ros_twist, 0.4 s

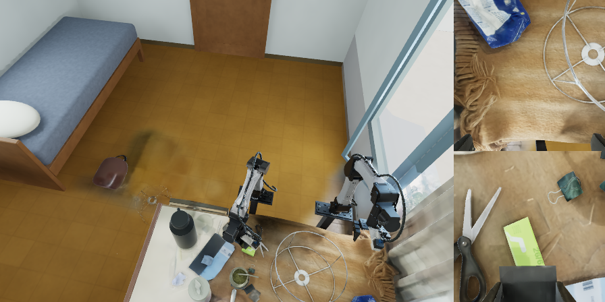R 328 -236 89, 24 34 -91, 85 -53 2, 43. L 271 275 305, 47 0 -88, 0 -100 -1, 93. Camera 787 -227 1500, -58 -13 -81, -22 97 0

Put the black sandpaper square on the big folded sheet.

right_twist: {linear: {x: 0.043, y: -0.104, z: -0.011}, angular: {x: 0.01, y: 0.06, z: -0.51}}
right_gripper: {position: 0.041}
left_twist: {linear: {x: 0.000, y: 0.000, z: 0.000}, angular: {x: 0.00, y: 0.00, z: 0.00}}
left_gripper: {position: 0.093}
